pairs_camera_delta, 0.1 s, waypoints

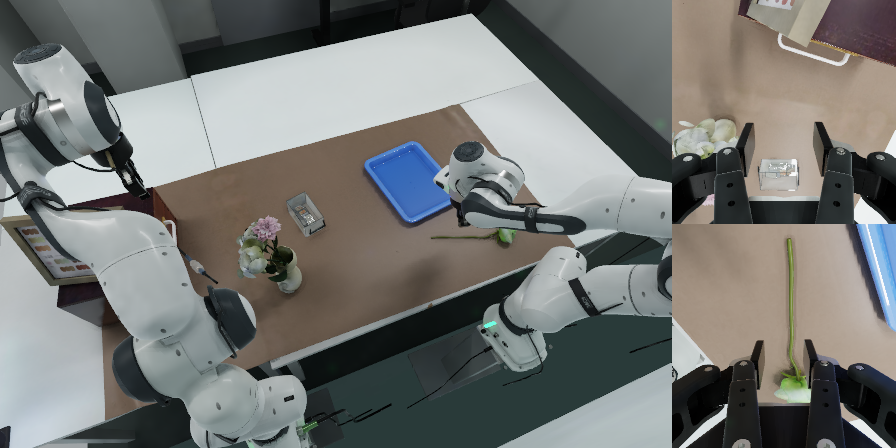R 404 -16 1166, 24 47 85, 3 -88 48, 35. L -458 -84 848, 0 52 86, -54 -72 44, 49. Camera 1150, 0 -51 -86

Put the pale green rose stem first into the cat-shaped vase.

R: position x=+82 y=-7 z=+24 rotation rx=-9.5 ry=-7.5 rz=+4.4 grip=-1 | L: rotation rx=+0.1 ry=+0.1 rz=+0.1 grip=+1
